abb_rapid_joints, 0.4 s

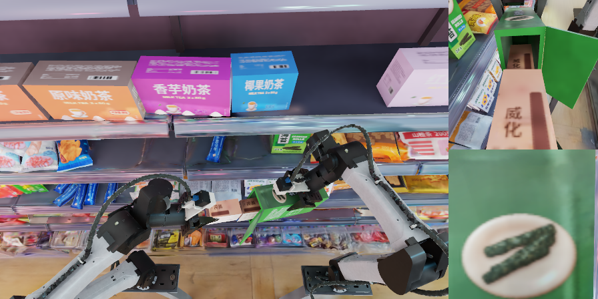R joints 19 79 76 -81 -37 -85, 192 -134 128, -12 60 -79, 96 27 6, 70. L joints -42 41 44 -34 29 20, 132 81 159, 23 -86 -45, -97 -23 -5, 36. Camera -123 33 837, 57 2 -82, 1 -100 -2
T_ROB_R: MoveAbsJ [19.4,78.8,76.1,-81.1,-37.2,-85.1], vmax, fine, tool0;
T_ROB_R: g_MoveTo 70.0;
T_ROB_L: MoveAbsJ [-42.0,41.1,44.1,-34.4,29.5,20.1], vmax, fine, tool0;
T_ROB_L: g_MoveTo 36.1;

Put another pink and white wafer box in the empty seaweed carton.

T_ROB_R: g_MoveTo 68.7;
T_ROB_L: MoveAbsJ [-44.8,43.0,42.6,-30.3,26.8,18.4], vmax, fine, tool0;
T_ROB_L: g_MoveTo 34.6;
